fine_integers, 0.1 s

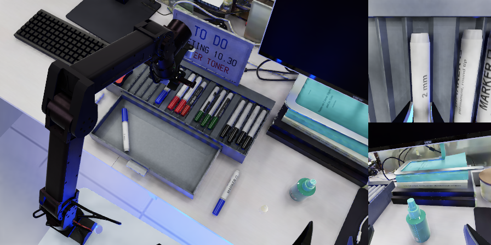R 241 -256 164, 98 19 -8, 18 -97 -17, 88. L 449 255 76, 16 0 -99, -4 -100 -1, 16. Camera 25 -26 867, 38 21 -90, 48 -88 0
24072,-25559,16439,-21371,-234,-19481,8760,44857,25469,7569,-31281,638,-2534,1618

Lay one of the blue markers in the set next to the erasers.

24071,-25560,16452,-21356,-232,-19492,8760,45078,25396,7368,-31351,582,-2676,2955
